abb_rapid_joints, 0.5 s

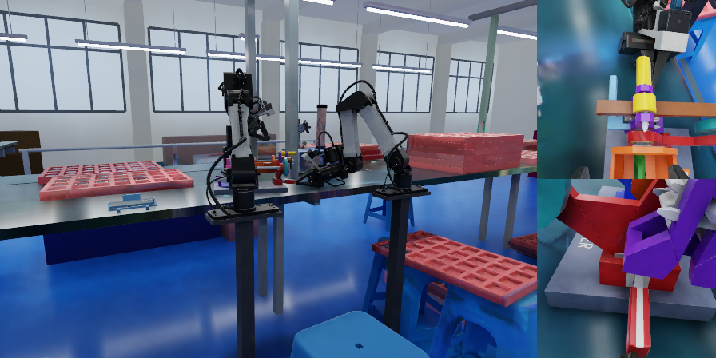R joints 28 124 25 77 -45 -21, 271 -30 28, 25 93 -25, 97 -23 10, 0. L joints -17 126 124 -92 48 88, 355 72 202, -26 -69 -67, -96 26 11, 44. Camera -882 649 288, 89 -42 -18, -43 -90 0
T_ROB_R: MoveAbsJ [28.4,123.6,25.4,77.3,-44.8,-20.8], vmax, fine, tool0;
T_ROB_R: g_MoveTo 0.0;
T_ROB_L: MoveAbsJ [-17.0,126.0,123.5,-91.9,47.9,87.5], vmax, fine, tool0;
T_ROB_L: g_MoveTo 44.0;

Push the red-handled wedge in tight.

T_ROB_R: MoveAbsJ [27.4,124.3,24.3,80.5,-45.0,-19.4], vmax, fine, tool0;
T_ROB_L: MoveAbsJ [-17.0,126.3,124.2,-95.7,47.9,87.4], vmax, fine, tool0;
T_ROB_L: g_MoveTo 45.0;
